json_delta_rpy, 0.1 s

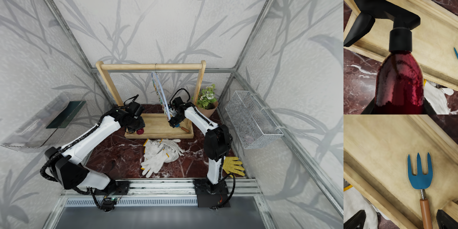R 406 -91 152, 25 25 -94, 69 -72 -1, 88. L 326 156 212, 39 0 -92, 38 -91 16, 42. Camera -48 -58 798, 63 -1 -77, -1 -100 0

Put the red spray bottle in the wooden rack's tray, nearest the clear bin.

{"left": {"position": {"x": 8.7, "y": -3.4, "z": -10.2}, "rotation": {"roll": -0.2, "pitch": 0.3, "yaw": 0.8}, "grip": 0.00}}
